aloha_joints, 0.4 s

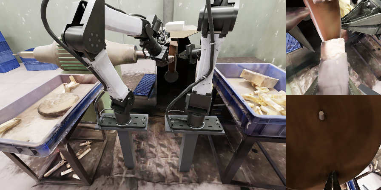R joints -19 95 58 -23 -72 46, 371 -109 525, 46 85 -25, -32 -10 -94, 0. L joints -28 67 51 -30 7 6, 291 -25 526, 56 -43 -71, -60 -80 1, 40. Camera -417 -8 762, 83 13 -54, 11 -99 -6
[-0.489, 1.175, 0.898, -0.525, 0.124, 0.111, 0.44, -0.340, 1.650, 1.009, -0.398, -1.261, 0.803, 0.00]

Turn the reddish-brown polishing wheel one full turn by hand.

[-0.494, 1.173, 0.910, -0.513, 0.126, 0.114, 0.00, -0.244, 1.702, 0.866, -0.125, -1.248, 0.638, 0.00]
